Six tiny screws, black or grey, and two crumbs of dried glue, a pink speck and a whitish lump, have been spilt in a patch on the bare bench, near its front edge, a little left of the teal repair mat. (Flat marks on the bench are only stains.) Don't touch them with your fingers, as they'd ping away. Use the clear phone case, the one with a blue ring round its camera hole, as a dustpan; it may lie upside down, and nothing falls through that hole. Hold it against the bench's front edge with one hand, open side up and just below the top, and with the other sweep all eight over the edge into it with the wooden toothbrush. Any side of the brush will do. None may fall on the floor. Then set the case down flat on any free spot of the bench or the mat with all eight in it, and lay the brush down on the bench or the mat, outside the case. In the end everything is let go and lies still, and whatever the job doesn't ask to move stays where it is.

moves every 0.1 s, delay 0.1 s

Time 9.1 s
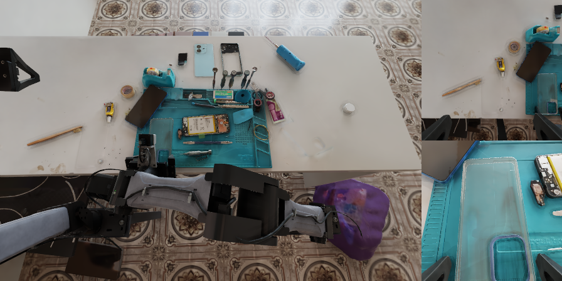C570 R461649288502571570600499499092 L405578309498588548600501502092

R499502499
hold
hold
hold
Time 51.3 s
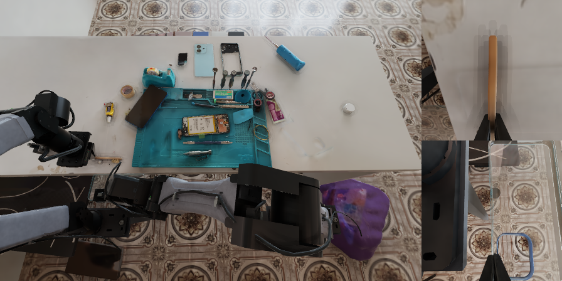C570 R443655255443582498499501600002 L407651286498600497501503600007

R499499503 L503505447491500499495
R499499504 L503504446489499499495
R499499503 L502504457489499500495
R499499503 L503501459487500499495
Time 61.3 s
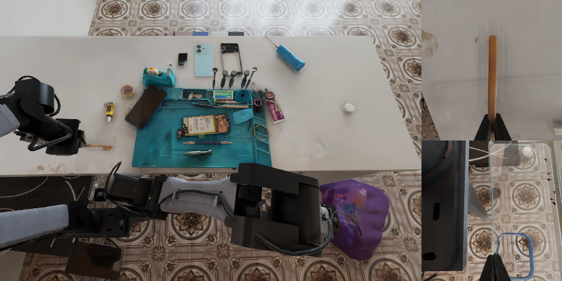C570 R443655255443582498499502600002 L401646296495600506501494600007

R499499503 L507521486502501497495
R499499503 L507516481502501497495
R499499504 L505511483503501498495
R499499503 L505508480503502498495
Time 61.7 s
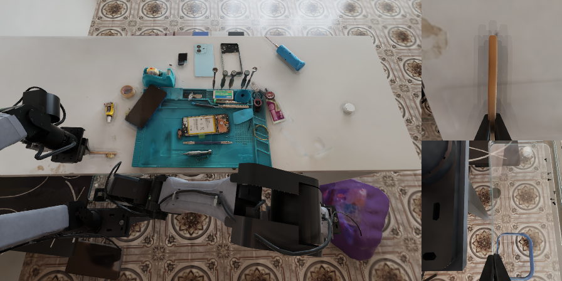C570 R443655255443582498499502600002 L402651290496600503501497600007

R499499503 L504508477502502498495
R499499503 L504507473502502498495
R499499503 L504507470500503498495
R500499503 L505507467499503497495
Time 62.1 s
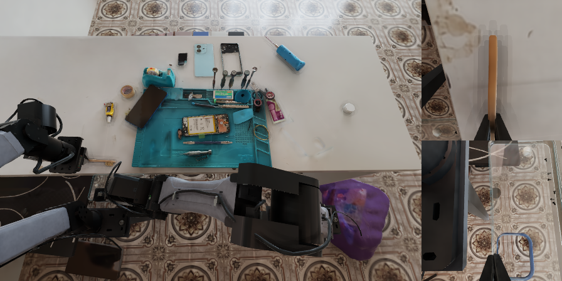C570 R443655255443582498499502600002 L402651284495600506501494600007

R500499503 L506508463497503497495
R499499504 L506508458493502497495
R499499504 L507508454489501498495
R500499504 L506508463489501498495
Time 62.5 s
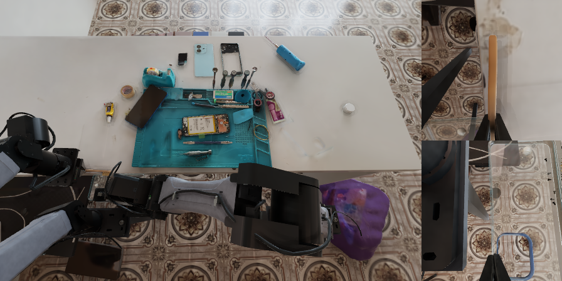C570 R443655255443582498499502600002 L402651275495600506501494600007

R499499503 L505505465486501498495
R499499503 L503501468484500498495
R500499504 L502500474487500498495
R499499504 L501494481486500498495
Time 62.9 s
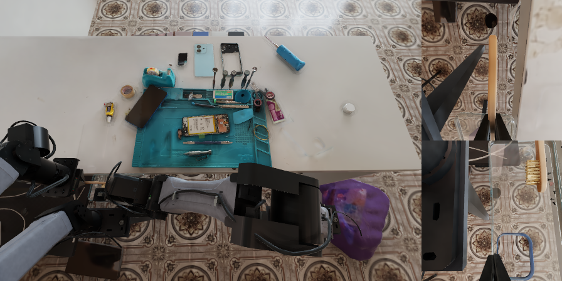C570 R443655255443582498499502600002 L403651266498600495500505600007

R499499503 L500488489486500498495
R500499503 L498488497490500499495
R499499503 L497492499494500499495
R499499503 L498496500496500500495
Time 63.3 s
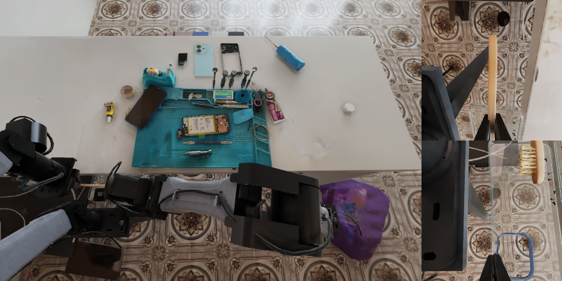C570 R443655255443582498499502600002 L403648264499599485500515599007

R499499504 L498498502497500500495
R500499503 L498498504
R499499503 L497499504
R499499504 L498499503498501500495
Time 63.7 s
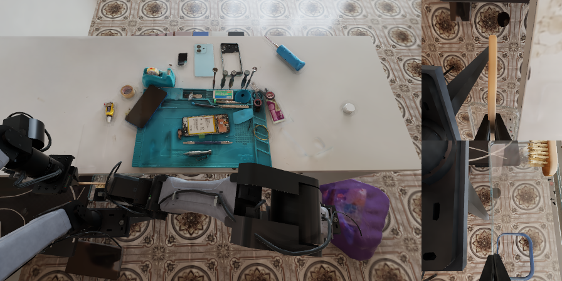C570 R443655255443582498499502600002 L402646266499599485500515599007

R499499504
R499499503 L500502498
R499499503 L500502498
R500499503 L500502498
R499499504 L500502498
